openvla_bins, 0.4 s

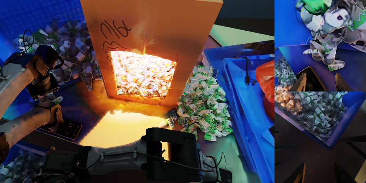R -257 297 642, -52 47 72, -34 -88 32, 52. L -390 2 734, -38 33 86, 77 -39 50, 51. Camera 1107, 0 -49 -87

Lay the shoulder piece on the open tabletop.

204 97 123 134 152 108 143 129 127 128 129 128 130 138
